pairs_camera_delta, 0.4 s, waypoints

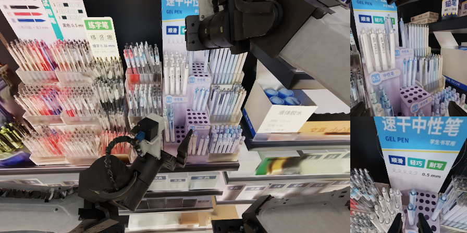R 53 -204 407, -22 -37 90, 97 -16 18, 21. L -8 26 401, 48 -72 49, 87 36 -33, 93. Camera 544, 2 -72 -69

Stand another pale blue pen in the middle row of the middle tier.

R: position x=-5 y=-7 z=+13 rotation rx=-4.3 ry=+3.3 rz=-2.1 grip=+1 | L: position x=+0 y=+0 z=+0
